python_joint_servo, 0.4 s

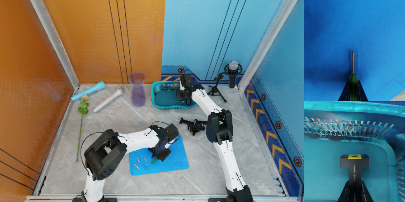R joints 16 152 139 -43 7 9, 619 -145 44, 57 4 -82, 9 -100 1, 16. L joints -52 111 75 -48 -1 -8, 232 10 20, 8 -8 -99, -69 -72 0, 11. Camera -132 55 900, 64 0 -77, 0 -100 1
right.servo_j([0.286, 2.651, 2.431, -0.754, 0.119, 0.154])
right.gripper.move(0.016)
left.servo_j([-0.915, 1.942, 1.304, -0.830, -0.020, -0.145])
left.gripper.move(0.011)

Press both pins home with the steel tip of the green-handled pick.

right.servo_j([0.272, 2.661, 2.386, -0.694, 0.106, 0.145])
right.gripper.move(0.000)
left.servo_j([-0.921, 1.954, 1.304, -0.812, -0.019, -0.128])
left.gripper.move(0.000)
